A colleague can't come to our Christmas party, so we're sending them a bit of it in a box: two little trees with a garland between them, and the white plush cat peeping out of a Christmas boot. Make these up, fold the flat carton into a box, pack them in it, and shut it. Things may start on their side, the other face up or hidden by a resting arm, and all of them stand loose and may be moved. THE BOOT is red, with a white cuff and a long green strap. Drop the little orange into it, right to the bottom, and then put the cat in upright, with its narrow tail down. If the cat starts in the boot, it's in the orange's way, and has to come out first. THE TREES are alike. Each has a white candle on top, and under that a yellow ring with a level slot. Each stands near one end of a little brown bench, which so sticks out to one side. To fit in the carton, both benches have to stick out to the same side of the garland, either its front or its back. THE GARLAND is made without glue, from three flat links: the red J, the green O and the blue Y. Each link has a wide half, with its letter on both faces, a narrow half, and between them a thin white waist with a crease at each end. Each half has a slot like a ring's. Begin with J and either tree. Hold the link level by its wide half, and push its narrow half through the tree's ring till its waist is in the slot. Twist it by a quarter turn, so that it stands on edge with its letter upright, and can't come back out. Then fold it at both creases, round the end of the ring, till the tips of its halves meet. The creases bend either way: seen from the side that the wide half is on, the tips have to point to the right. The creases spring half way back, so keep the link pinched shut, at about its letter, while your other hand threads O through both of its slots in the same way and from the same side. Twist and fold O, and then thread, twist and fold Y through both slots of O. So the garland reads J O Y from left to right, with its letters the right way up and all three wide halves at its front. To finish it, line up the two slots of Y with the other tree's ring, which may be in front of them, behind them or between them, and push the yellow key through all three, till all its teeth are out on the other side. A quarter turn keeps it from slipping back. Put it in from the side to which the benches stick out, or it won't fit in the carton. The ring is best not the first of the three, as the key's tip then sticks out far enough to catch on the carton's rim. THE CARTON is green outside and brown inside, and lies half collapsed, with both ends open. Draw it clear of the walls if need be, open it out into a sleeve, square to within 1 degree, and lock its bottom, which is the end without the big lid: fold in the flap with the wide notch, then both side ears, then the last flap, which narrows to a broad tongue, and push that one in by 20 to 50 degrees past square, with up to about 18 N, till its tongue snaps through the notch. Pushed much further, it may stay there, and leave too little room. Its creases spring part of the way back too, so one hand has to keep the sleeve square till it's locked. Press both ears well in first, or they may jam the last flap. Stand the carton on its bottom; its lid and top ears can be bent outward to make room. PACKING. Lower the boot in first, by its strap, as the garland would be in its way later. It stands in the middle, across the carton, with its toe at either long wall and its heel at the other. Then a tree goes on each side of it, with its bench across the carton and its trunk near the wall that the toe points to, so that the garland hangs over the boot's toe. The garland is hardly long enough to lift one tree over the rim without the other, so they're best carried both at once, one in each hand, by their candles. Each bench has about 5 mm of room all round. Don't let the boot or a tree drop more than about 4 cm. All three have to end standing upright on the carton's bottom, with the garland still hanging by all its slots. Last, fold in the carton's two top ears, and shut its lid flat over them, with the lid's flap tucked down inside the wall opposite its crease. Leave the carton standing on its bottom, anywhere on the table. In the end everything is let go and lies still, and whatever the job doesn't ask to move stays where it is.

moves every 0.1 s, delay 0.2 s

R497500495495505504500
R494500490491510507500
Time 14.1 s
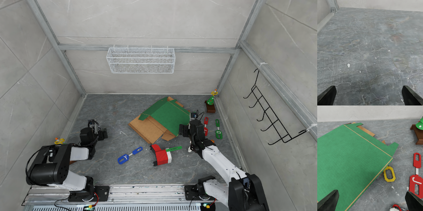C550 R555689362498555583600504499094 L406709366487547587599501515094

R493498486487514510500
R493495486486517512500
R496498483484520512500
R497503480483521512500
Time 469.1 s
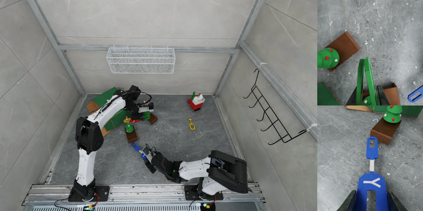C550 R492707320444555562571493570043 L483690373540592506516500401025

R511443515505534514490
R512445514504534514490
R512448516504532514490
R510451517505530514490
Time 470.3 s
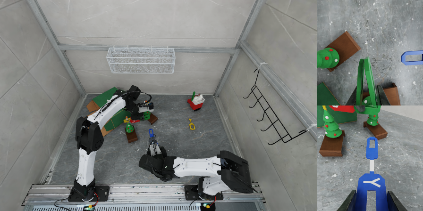C550 R503694328485554583596487526043 L483690373540592506516500401025

R475468518506501518490
R474468516505501518490
R474468513505501518490
R474469510505500518490
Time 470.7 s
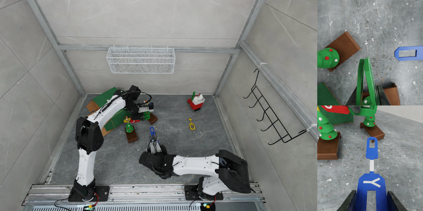C550 R503694331487553583596486524043 L483690373540592506516500401025

R475469509505500518490
R476470509505500518490
R477470509505500518490
R477470508505501518490
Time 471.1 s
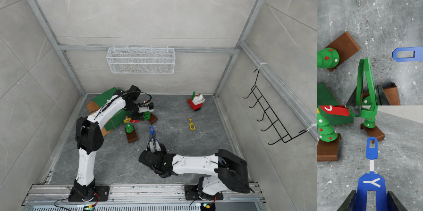C550 R502694331486553583596486525043 L483690373540592506516500401025

R478470508505501518490
R478470508505501517490
R478471508505501517490
R478471508505501517490
R478470508505501517490
R478470508505501517490
R478470508505501517490
R478470508505501517490
R478471509505501517490
R480473508505501516490
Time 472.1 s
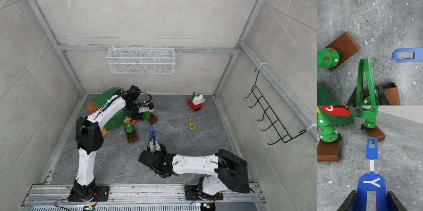C550 R501693332485553584596488525043 L483690373540592506516500401025

R485479506504501514490
R489484505503501511490
R490484505503501511490
R490484505503501510490
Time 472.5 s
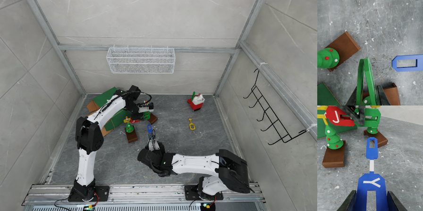C550 R499690332483551584597492525043 L483690373540592506516500401025

R490485505503501510490
R490485505503501510490
R490485505503501510490
R490485505503501510490
R490485505503501510490
R491485504503501510490
R492488503502500508490
R495491502501500506490
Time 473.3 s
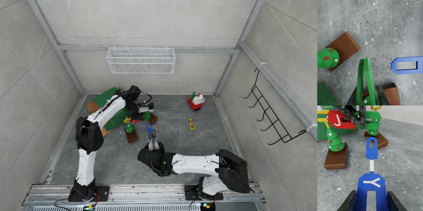C550 R498689333481549585597495524043 L483690373540592506516500401025

R497493501501500504490
R497493505502500504490
R496492508503500504490
R496492511503500504490
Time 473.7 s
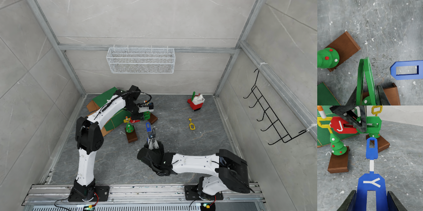C550 R497688334480548585597498524043 L483690373540592506516500401025

R496494510503500503490
R496497509502499502490
R495498508
R495500508502498501490
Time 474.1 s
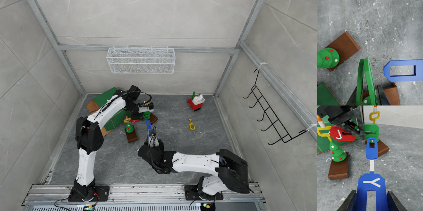C550 R497686337480545587598501522043 L483690373540592506516500401025

R495501508
R495501505
R496503502
R496504499
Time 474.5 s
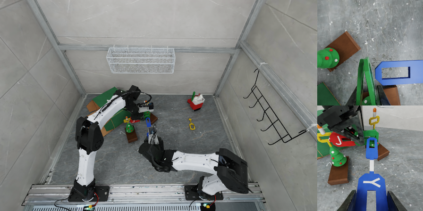C550 R496684340479543588598502522043 L483690373540592506516500401025

R497505499
R497505499
R497505499
R497505499
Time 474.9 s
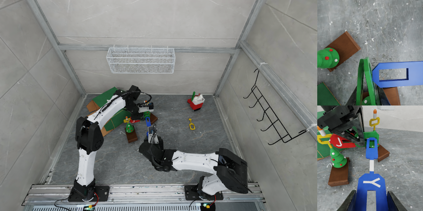C550 R496684340479542588598502522043 L483690373540592506516500401025

R497505499
R498505499
R498504499
R499503499
R499503499
R499503499
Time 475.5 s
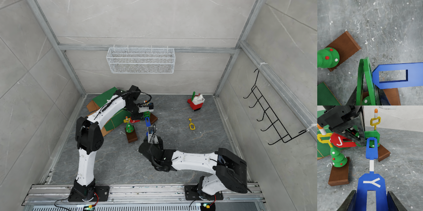C550 R496685340479543588597502523043 L482690374539592507517500401025

R499503499
R499503499
R499503499
R499503499
R500502499
R500502499
R500502499
R500502499
R501502499
R501502499
R501502499
R501502499
R501503499
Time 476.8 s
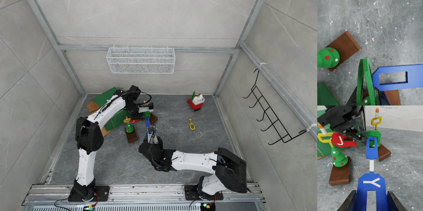C550 R495685340478543588597502523043 L482690374539592507517500401025

R502504499499499499490
R502505499
R502504499
R502504499
R502504499
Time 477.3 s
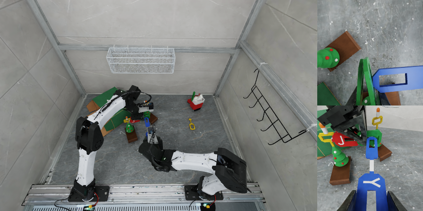C550 R495685340477543587597502524043 L483690374539592506517500401025

R502503499
R502503499
R502504499
R502504499
R502503499
R502503499
R502503499
R502504499
R502503499
R502503499
R502503499
R502503499
R502503499
R502503499
R502502499
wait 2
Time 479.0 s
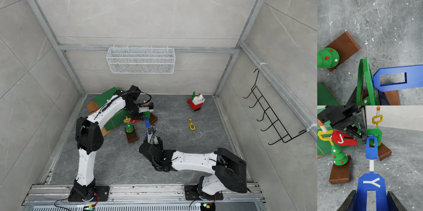C550 R495686340477544587597501525043 L483690373540592506517500401025

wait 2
R501499501
R501499503
R500499504
R500499504
R499498505
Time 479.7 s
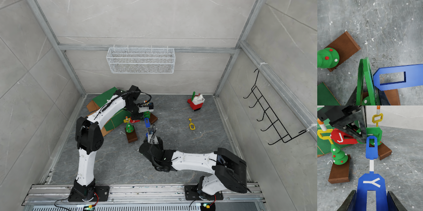C550 R495687340477544587597501525043 L483690373540592506516500401025

R499498505
R498498506
R497498506
R497497507
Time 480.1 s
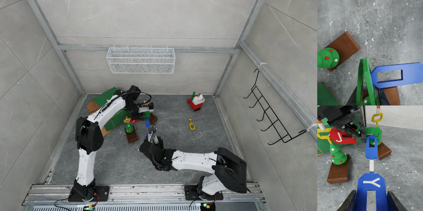C550 R496687341477545587597501525043 L483690373540592506516500401025

R497496507500501501490
R496495507
R496495507
R495494507
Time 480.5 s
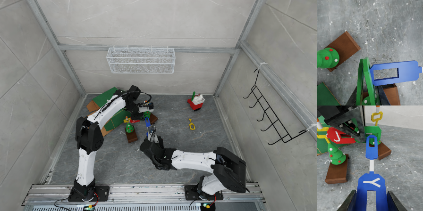C550 R496688342478545586597500525043 L483690373540592506516500401025

R494492508
R494491508
R493491508
R494491508
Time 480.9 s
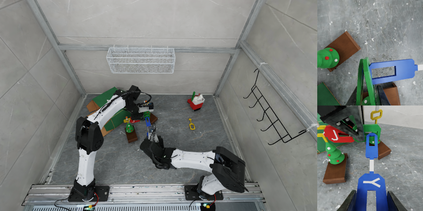C550 R496689343478546586597499525043 L483690373540592506516500401025

R493491509
R494490508
R494490506
R494489505501501503490
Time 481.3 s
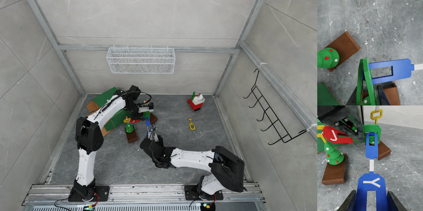C550 R496689344478547586597499525043 L483690373540592506516500401025

R494489505501501503490
R494490505501501503490
R496492504
R496493504
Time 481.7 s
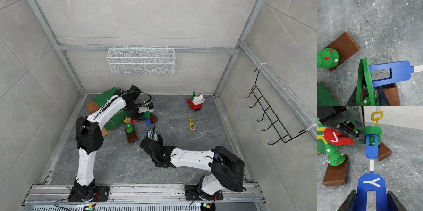C550 R495688344478547586597500525043 L483690373540592506516500401025

R496493504
R496493504
R496493504
R497493504
R498493503
R500496502
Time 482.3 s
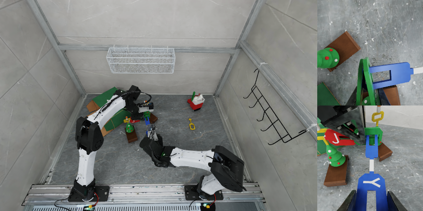C550 R494687344477546586597501526043 L483690373540592506516500401025

R500498502
R500498501
R500497501
R500497501
R500497501
R500497501
R500498501
R500498501
hold
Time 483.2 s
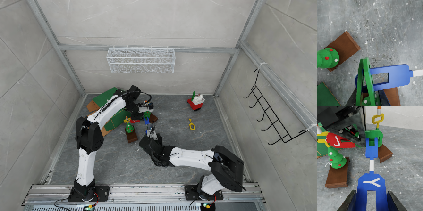C550 R494687345477546586597501525043 L483690373540592506517500401025

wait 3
R499498508502501500490
R497498514
R496497520504501501490
R494495522504500501490
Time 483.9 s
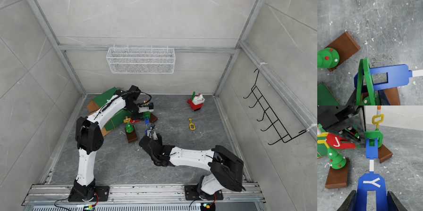C550 R494687346478546586597500524043 L483690373540592506517500401025

R493494522505499502490
R493493523505499502490
R495494515504499502490
R495494514504499501490
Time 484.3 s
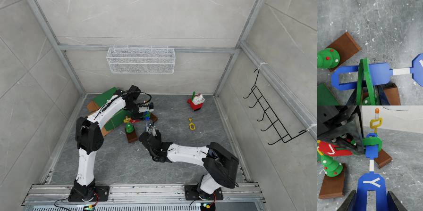C550 R493687353479544588597500523043 L483690374540591507517500401025

R495493513504499501490
R495494515504499501490
R496495511503499501490
R496495509503498501490
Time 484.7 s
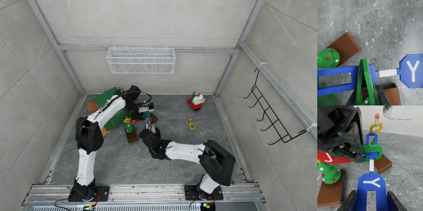C550 R492686357479542589597500523043 L483690374540591507517500401025

R496495509503499501490
R496495511503499502490
R495495511503499502490
R495495510503498502490
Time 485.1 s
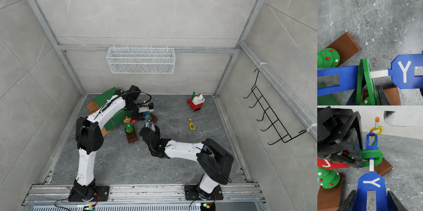C550 R492686360480540589597499522043 L483690373540592506517500401025

R494496506503498501490
R494496503502497501490
R495497501502498501490
R496497501
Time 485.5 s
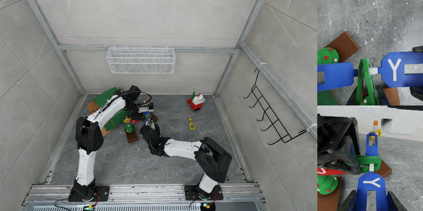C550 R492686362480539590597499522043 L482690373539592506517499401025

R496497501
R496497501
R496497501
R496498501
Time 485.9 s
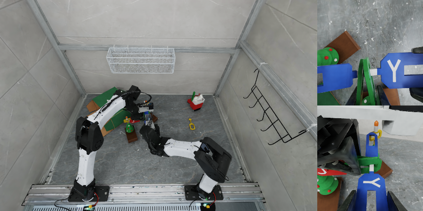C550 R491686362480539590597499522043 L483690373540592506517500401025

R496497501
R496497501
R496497500
R496497500
R496497500
R496497501
R496497500
R496497500
R496498500
R497497501
R497498500
R496497500
R496497500
R497497500
R497498500
R496498500
R496498500
R496497500502498493490
R496496500504498485490
R497496501505499478490
R500499499505499473490
R500501498505499471490
R500501497505499470490
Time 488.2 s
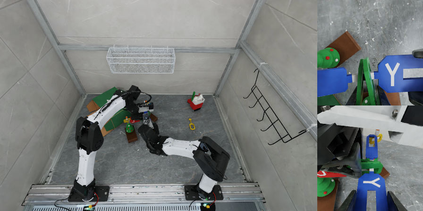C550 R490684363485538591596484522043 L482690374539592507517500401025

R501501497506500470490
R501501497506500469490
R502501497506500469490
R503501498507500469490
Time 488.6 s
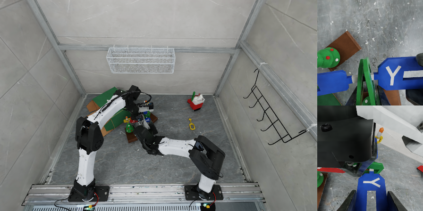C550 R490684363494536593588458522043 L482690374539592507517500401025

R504501498507501469490
R503500498507501470490
R501498498507501471490
R501498499507501471490
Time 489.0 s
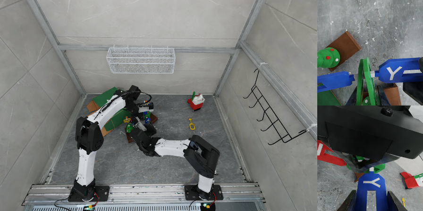C550 R490686363503531595572433519043 L482690374539592507517500401025

R501498499507501470490
R502498499508501470490
R502499498507501470490
R502499497507501471490
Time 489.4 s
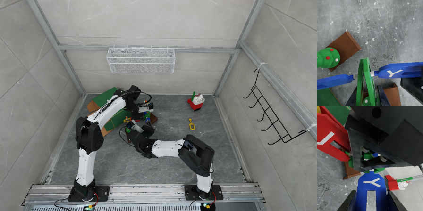C550 R490686363511522597548413514043 L483690374540592507517500401025

R503501496507501471490
R504502495507500471490
R504502495507500471490
R503499495507500471490
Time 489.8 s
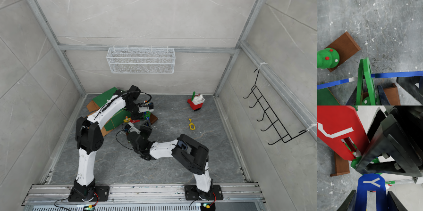C550 R490686364515513598525404509043 L483690373540591506516500401025

R503498496505501479490
R503498495503500487490
R503498495502500493490
R503500495501500496490
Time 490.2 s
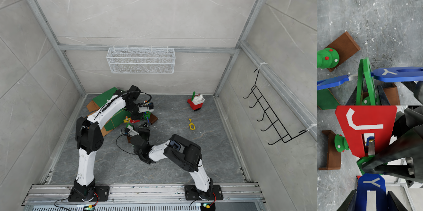C550 R490686364517504598504400503043 L483690373540592506516500401025

R503502495
R502503495
R502503495
R502503495
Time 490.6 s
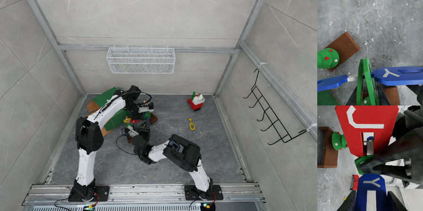C550 R490685364518503598500400503043 L483690373540591506516500401025

R502503495
R502503495
R502503496
R501502497
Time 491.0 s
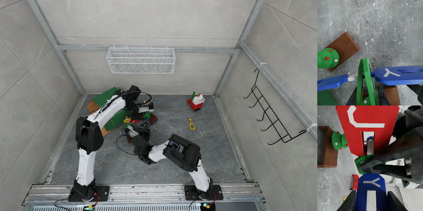C550 R490686363518502598500400502043 L483690373540591506516500401025

R500502498
R500502499
R500502500
hold
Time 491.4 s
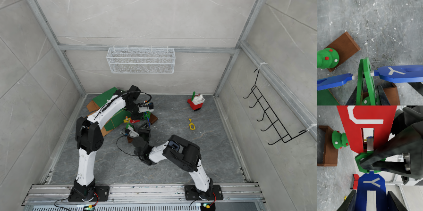C550 R491686363518502598501400502043 L483690373540591506516500401025

hold
R499502500
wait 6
L500500500500500500515
L500500500500500500515
L500500500500500500512
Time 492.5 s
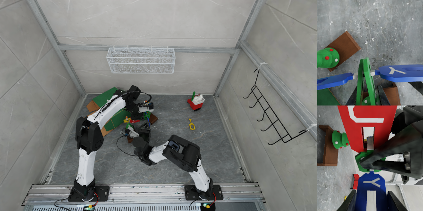C550 R491686362518502598501400502043 L483690374539592506517500401027

hold
hold
hold
L502499503501499496522
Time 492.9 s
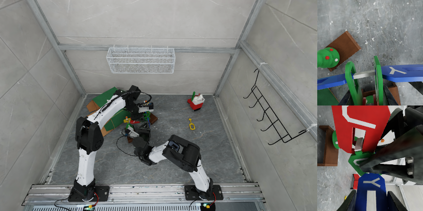C550 R491686362518502598501400502043 L482690374539592507517500401039

L503498505502497492522
L504497509503496486525
L505492512505495483514
L507485515507495483508
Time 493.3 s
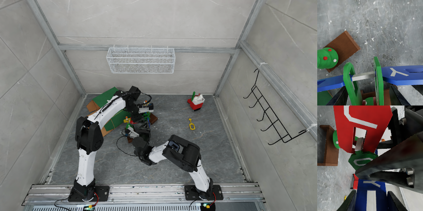C550 R491686362518502598500400502043 L482693373541591506518498402066

L508482513507497486500
L509484509505499490500
L510487508503499492500
L509490507502499494500
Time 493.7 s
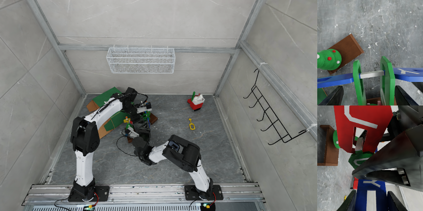C550 R491686362518502598500400502043 L483692376550586511522500402074

L511490508502499495500
L511491508502500496500
L510492508502500496500
L507497506501500497500
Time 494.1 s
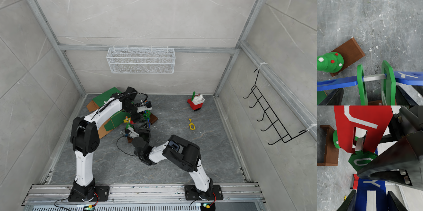C550 R491686362518502598500400502043 L484690377551585513523501403074

L506502503
L506502503
L506502503
L506502503
L506502503
L506502503
L506502503
L505502503
